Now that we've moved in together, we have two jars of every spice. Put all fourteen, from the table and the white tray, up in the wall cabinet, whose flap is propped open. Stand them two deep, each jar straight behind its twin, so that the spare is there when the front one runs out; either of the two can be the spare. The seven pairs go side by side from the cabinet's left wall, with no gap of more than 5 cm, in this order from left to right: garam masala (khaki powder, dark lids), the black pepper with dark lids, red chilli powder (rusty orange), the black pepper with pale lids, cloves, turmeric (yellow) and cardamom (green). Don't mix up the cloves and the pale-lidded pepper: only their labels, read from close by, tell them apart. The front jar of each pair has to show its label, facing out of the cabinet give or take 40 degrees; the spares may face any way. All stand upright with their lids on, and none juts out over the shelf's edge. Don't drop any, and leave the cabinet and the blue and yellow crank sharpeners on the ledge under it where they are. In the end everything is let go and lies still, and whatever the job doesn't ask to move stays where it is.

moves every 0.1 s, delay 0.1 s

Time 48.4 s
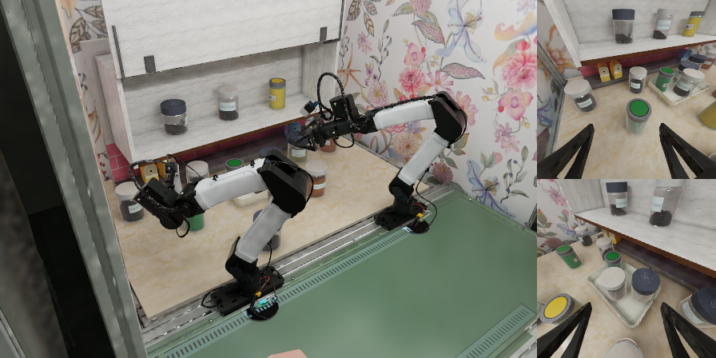C533 R525664566411541521524502597085 L437670492485530594599499516084

R460494480502490503500 L491477506500493502500
R460495480502489503500 L491476506501493502500
R459496479503488503500 L490476507501493502500
R459496477502488503500 L491476507501492502500
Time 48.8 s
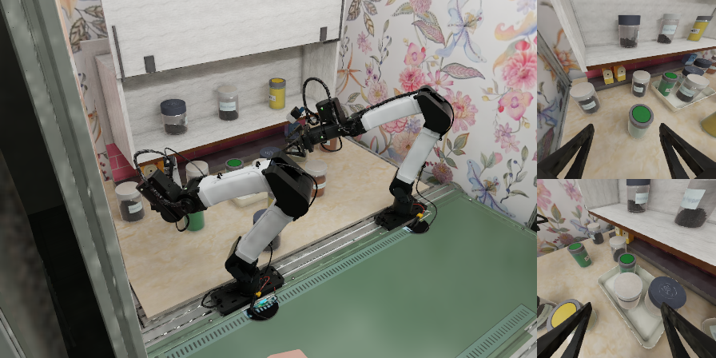C533 R514667559410543511513503599085 L435666494481529594598498521084

R458497474503486503500 L491475507501492503500
R458498473502486503500 L491474507501492503500
R459499473502486503500 L490474507501492504500
R459501472502485502500 L490475507502492504500
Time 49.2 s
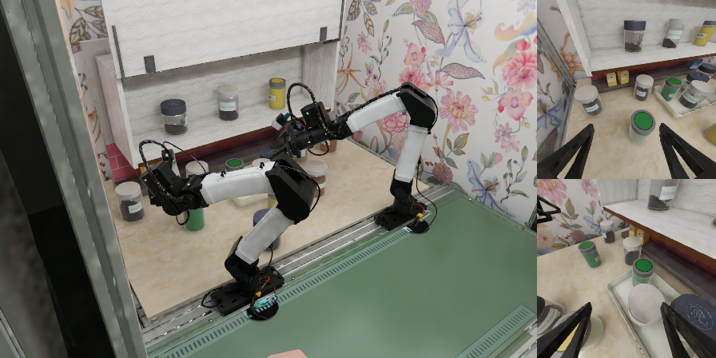C533 R503670551410544499501503600085 L434663496476529593597498526084

R460503472503485502500 L490475506502492504500
R460504472502485502500 L490474506502492504500
R461507471502485502500 L490473506502492504500
R461508470502485502500 L491472507502492504500
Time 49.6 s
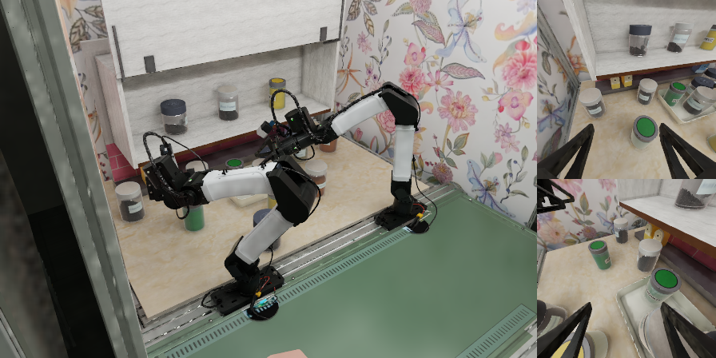C533 R491674544412545487487503599085 L432660498472529591595497531084

R462509470502485502500 L492473506502492504500
R463511470502485503500 L492473506502492504500
R464513470502485503500 L491473506503492504500
R467514471501486502500 L491473506503492504500
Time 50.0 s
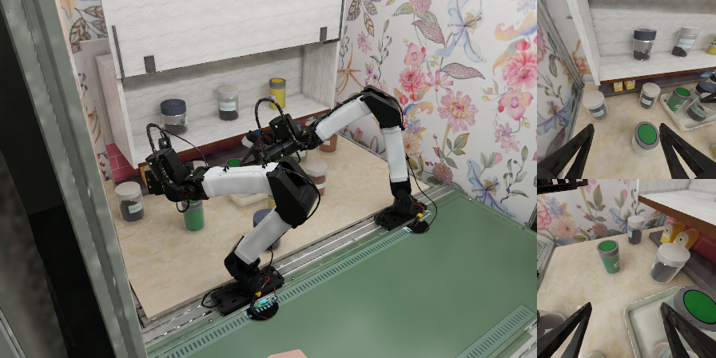C533 R481680536414546476474502597085 L431656500467529590594497535084

R476509477501489502500 L492476504503493504500
R480507480501490502500 L493477503502494504500
R483507482501491502500 L494478503502494504500
R482508483501491502500 L495478503502495504500
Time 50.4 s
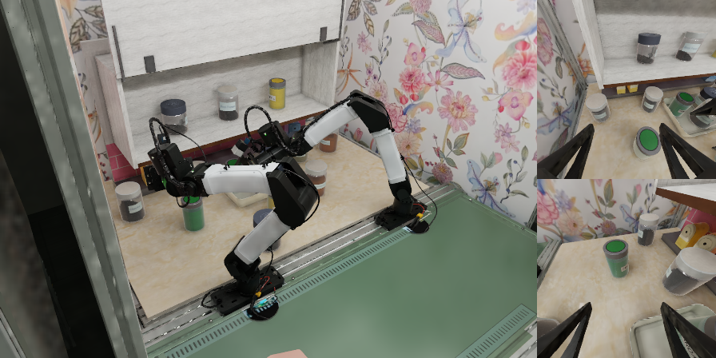C533 R474684531417545468466502594085 L429654501463528589592497539084

R485511482501492501500 L495480503502495504500
R487509484501492501500 L495481502502496504500
R489506485501493502500 L496482502502496504500
R489505487500494502500 L496482502502496504500
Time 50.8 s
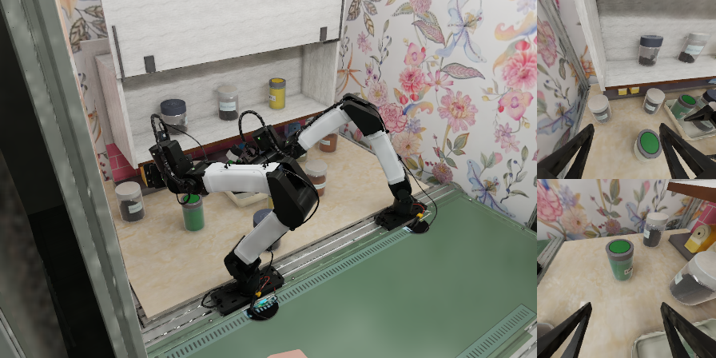C533 R470687528418545464460502592085 L429652502461528588591498541084

R490505487500494501500 L496482503502497504500
R489506487500494501500 L496480503503497504500
R490505487501495501500 L496480503503497504500
R493505488501496501500 L496482502503497504500
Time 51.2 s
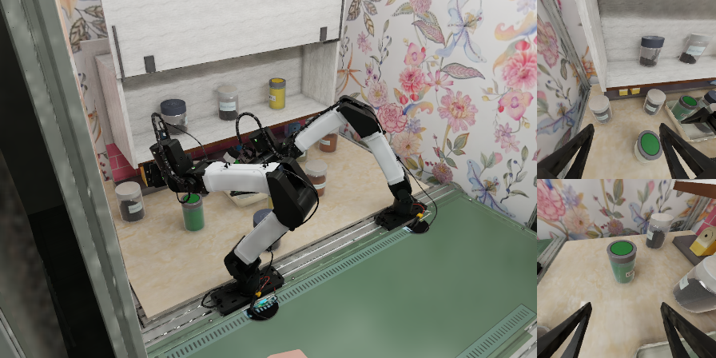C533 R468688526419544462458501591085 L428652502460528587591498542084

R495505490501496500500 L497483502502497504500
R496503492500497500500 L497483501502497504500
R496503493 L497483501502498504500
R496504493 L497483501502498504500
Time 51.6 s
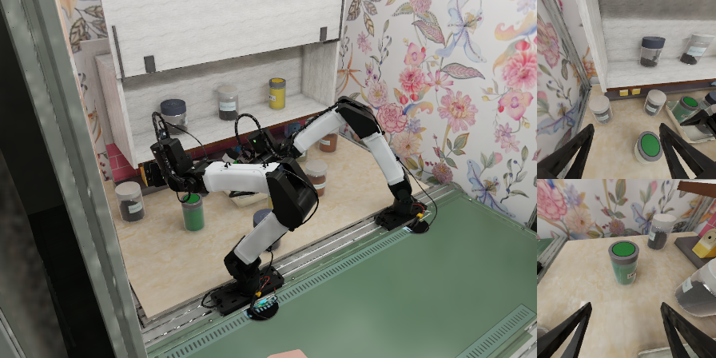C533 R467688525419544461457501590085 L428651503460528587590498543084

R496504493 L498485501502498503500
R497504493 L499491501
R499503495 L500496500
R500501497 L500497499
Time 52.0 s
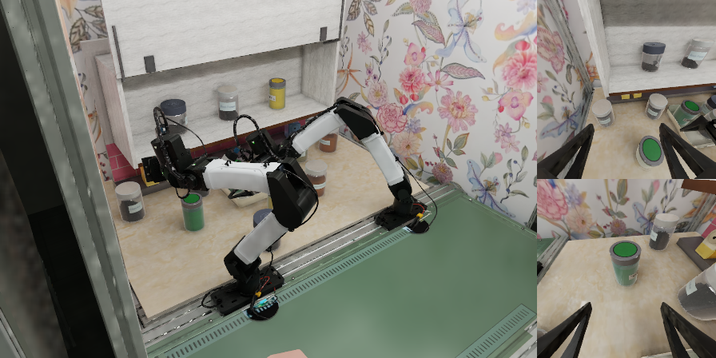C533 R467689524420544459455501589085 L427648503458526587590500544084

L501498499
L501498500
hold
hold
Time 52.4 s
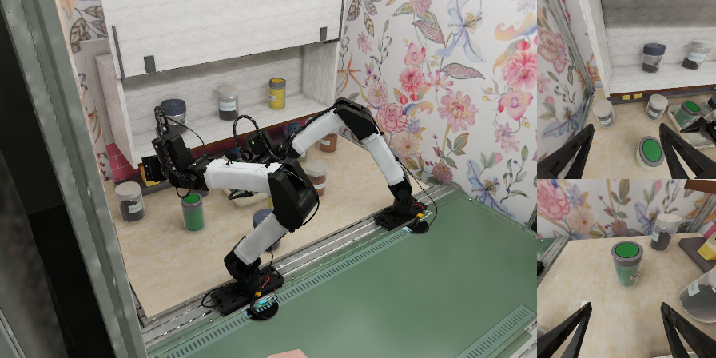C533 R467689523420544459455501589085 L427647503457525587590500545084

hold
R488506495
R475511489
R468515485
R468519484
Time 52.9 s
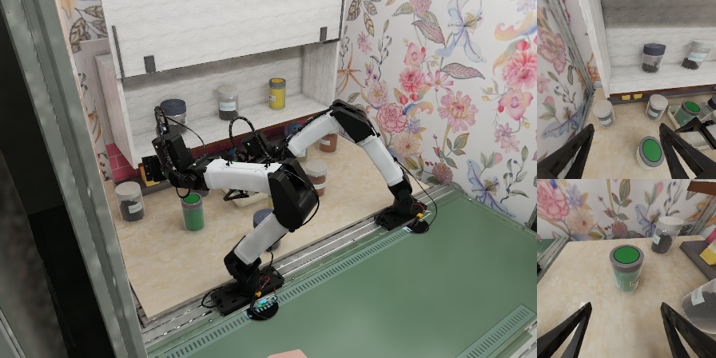C533 R461690521420543457453500588085 L427647503457525587590500544084

R469518487500503498500
R467516490500504499500
R467516491499505499500
R469517491499505498500
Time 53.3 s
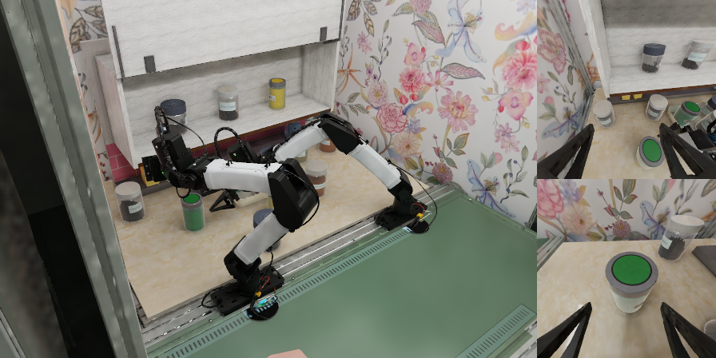C533 R451695514421542456451499587085 L427647503457525587590500544084

R471519491499504497500
R477517494499504497500
R483515497500504497500
R492511501500505496500
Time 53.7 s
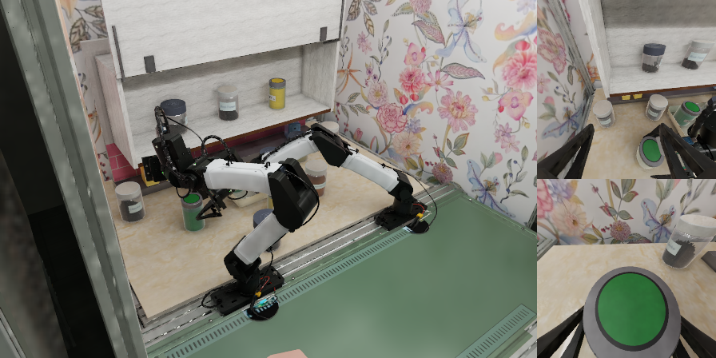C533 R441700509421542456451499587085 L427647503457525587590500544084

R496507503500504497500
R498504505499504498500
R498503505499504498500
R498503505499504498463
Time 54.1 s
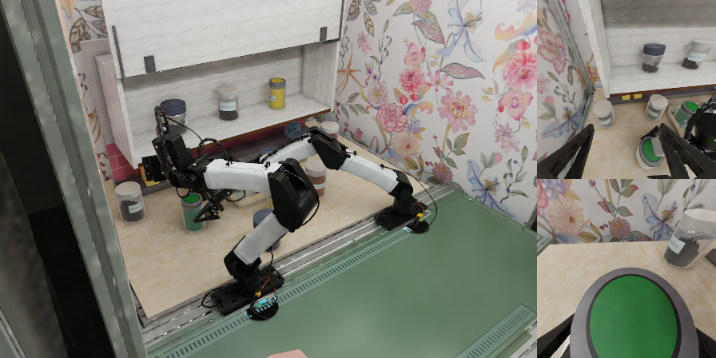C533 R440701509421543456451499587085 L427647503457525587590500544084

R498503505500504499463
R499504503499503499480
R500504503500502499481
R500503502500502499481
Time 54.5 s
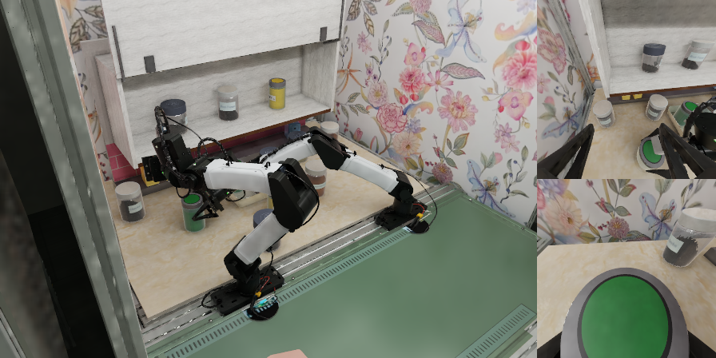C533 R440701509421543457453500588068 L427647503457525587590500544084

R500503502
R504496507
R508488512
R514477515500500500490
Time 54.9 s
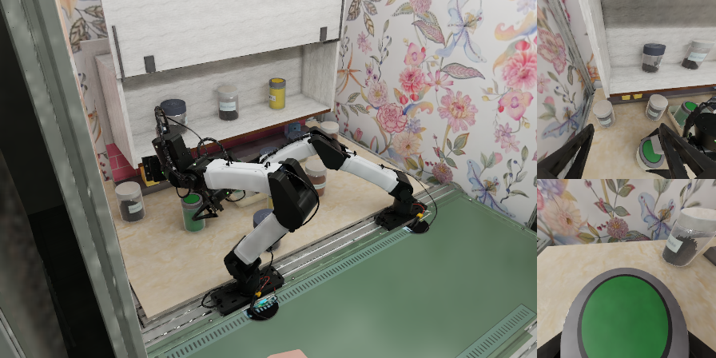C533 R440701509420543458454500589068 L427647503457525587590500544084

R520466515
R524455522501502500490 L499502499500500500508
R525444526500504502490 L497504499500500500508
R517445520501503505490 L497504499
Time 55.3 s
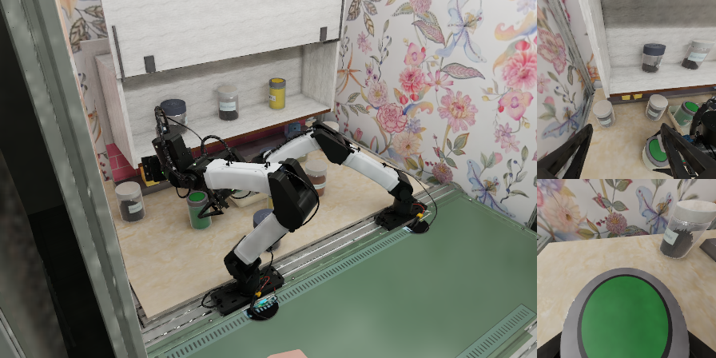C533 R445701513422548460456503590068 L427647503457525587590500544089

R517437520501504508490 L496507499
R518430520501505511490 L496510499
R522428521500505512490 L496512498
R511428516500503514490 L497512498
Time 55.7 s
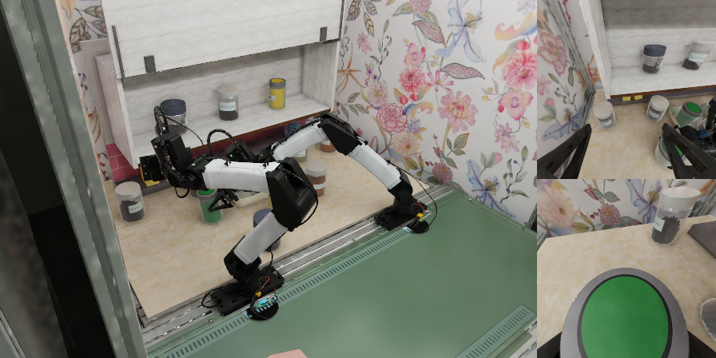C533 R453699519423554465461505592068 L427647503457524587590501544091

R503430514501502515490 L498513497
R504436513501503515490 L498515497
R509440512501503513490 L497517497
R511441513501503513490 L497518497
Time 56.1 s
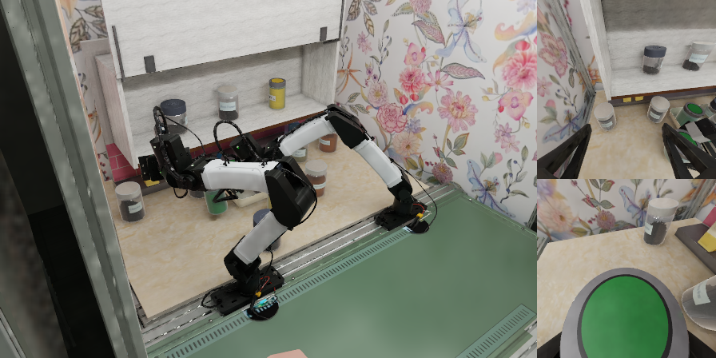C533 R457693523421553468466505594068 L426647503457523587590501544091

R507437514501503515490 L497518497
R505436513502502515490 L498516497
R503438511502502515490 L499515497
R502440509502501515490 L499515497
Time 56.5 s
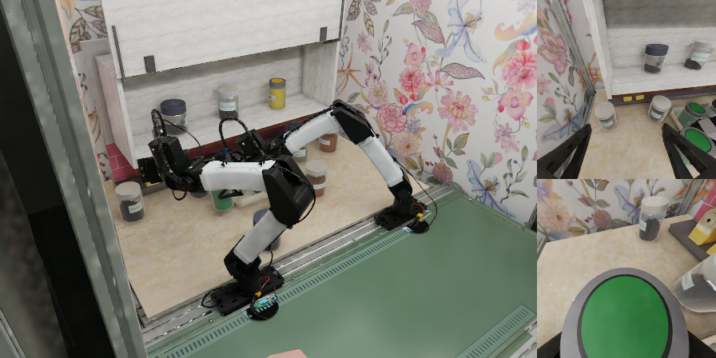C533 R461691526421554472470505595068 L425649503457523587590501544091

R503443508501501514490 L499515497
R504444508501501514490 L499516497
R503444508501501514490 L499516497498500498500
R500444507502500515490 L499515497498500498500
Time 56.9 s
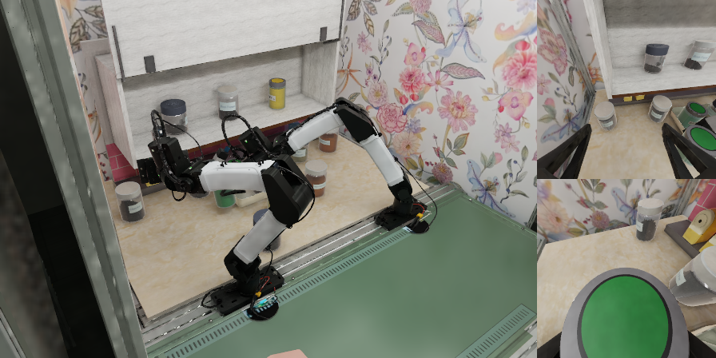C533 R463690527420554474472505596068 L424649503457523587590501544091

R498445505502499515490 L500514497
R497446504502499515490 L500513497
R498447504502499515490 L500513497
R497447503502499515490 L500513497
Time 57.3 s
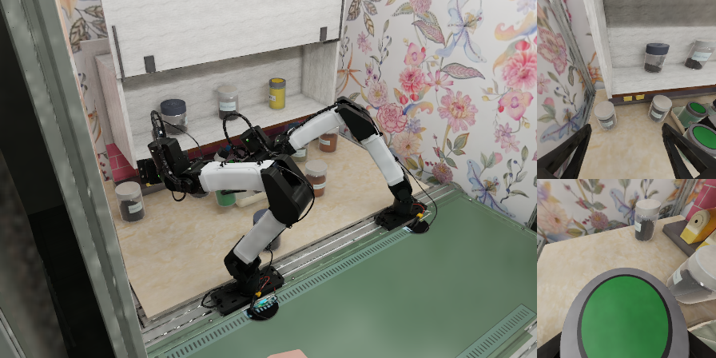C533 R463689528420554474473505596068 L424650503457524587590500544091

R497450503502499514490 L500512497
R496458501501498512490 L500507498
R498474499501498508490 L500503499
R499492498500498503490
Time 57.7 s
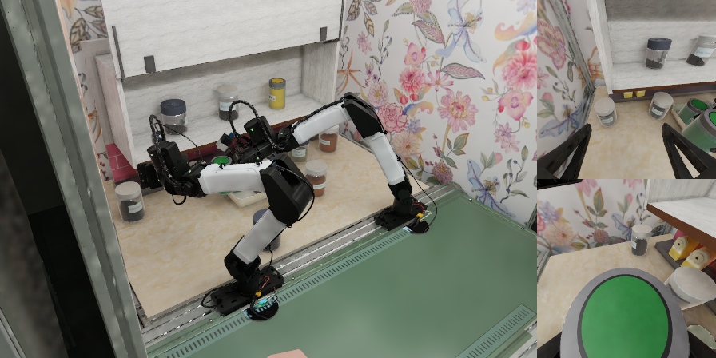C533 R462676529414544475473501596068 L424653503457525587589500545091

R500505497
R501508498
R501508498
R500508499
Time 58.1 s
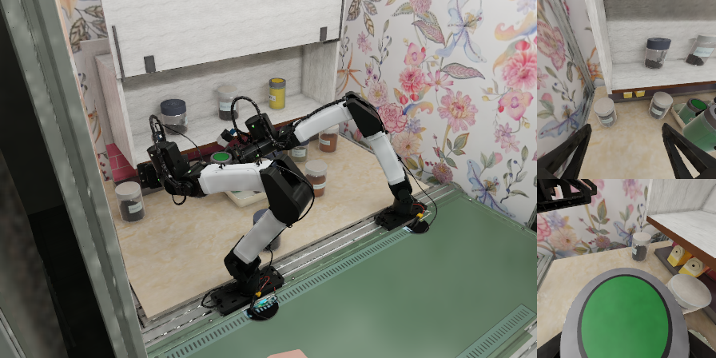C533 R462674529413542474472500596068 L424653503457525587590500544091

R500508499
R500508500
R500508500
R500508500
R500507499
R500507500
R500507500
R500506501
